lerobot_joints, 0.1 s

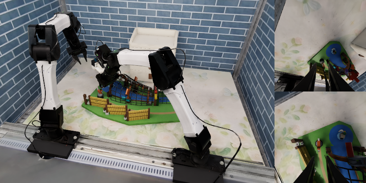R joints 60 128 112 -42 1 0, 287 176 121, 27 44 -85, 86 -52 0, 28. L joints 7 112 109 -80 11 -30, 395 329 187, 13 -17 -98, 59 -78 22, 31. Camera -467 -153 704, 77 15 -62, 20 -98 0
{"right_j1.pos": 60.1, "right_j2.pos": 128.1, "right_j3.pos": 111.5, "right_j4.pos": -41.7, "right_j5.pos": 0.6, "right_j6.pos": -0.4, "right_grip.pos": 31, "left_j1.pos": 7.3, "left_j2.pos": 112.5, "left_j3.pos": 109.3, "left_j4.pos": -80.4, "left_j5.pos": 10.9, "left_j6.pos": -29.8, "left_grip.pos": 34}

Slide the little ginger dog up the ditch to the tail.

{"right_j1.pos": 60.7, "right_j2.pos": 130.0, "right_j3.pos": 111.9, "right_j4.pos": -41.1, "right_j5.pos": 1.1, "right_j6.pos": 0.6, "right_grip.pos": 31, "left_j1.pos": 14.5, "left_j2.pos": 97.2, "left_j3.pos": 99.8, "left_j4.pos": -74.1, "left_j5.pos": 9.0, "left_j6.pos": -14.2, "left_grip.pos": 34}
